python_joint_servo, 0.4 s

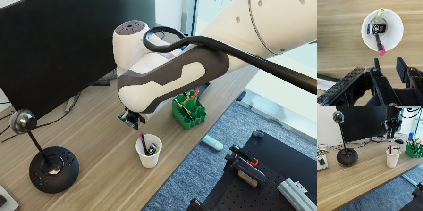R joints 13 23 -3 -111 2 133 9, 608 116 198, 0 2 -100, -1 100 2, 32. Camera 232 436 842, 44 -49 -75, -74 -67 0
arm.servo_j([0.231, 0.403, -0.050, -1.931, 0.033, 2.328, 0.158])
arm.gripper.move(0.032)

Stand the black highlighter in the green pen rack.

arm.servo_j([0.240, 0.418, -0.058, -1.903, 0.014, 2.308, 0.180])
